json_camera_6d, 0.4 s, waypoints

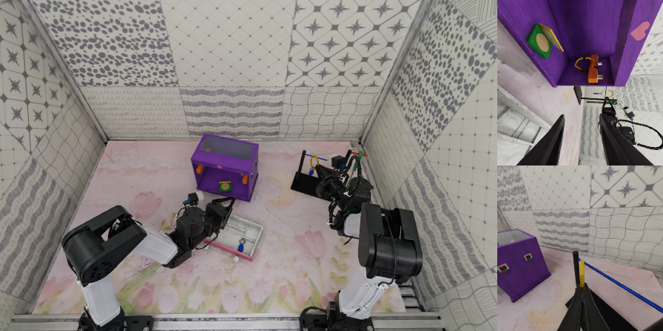R 238 10 909, -38 -66 64, 92 -28 26, 4. L -62 131 890, 59 -45 67, 23 -70 -68, 49. Camera 884, 1 -63 -78
{"right": {"position": [0.238, 0.010, 0.909], "rotation": [-0.004, -0.696, -0.718, 0.923, -0.279, 0.264], "gripper": 0.004}, "left": {"position": [-0.062, 0.131, 0.890], "rotation": [-0.772, -0.556, 0.308, 0.232, -0.698, -0.678], "gripper": 0.049}}

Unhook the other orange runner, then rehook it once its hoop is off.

{"right": {"position": [0.237, 0.008, 0.909], "rotation": [-0.007, -0.689, -0.725, 0.924, -0.282, 0.259], "gripper": 0.000}, "left": {"position": [-0.049, 0.097, 0.900], "rotation": [-0.882, -0.358, 0.306, 0.023, -0.682, -0.731], "gripper": 0.050}}
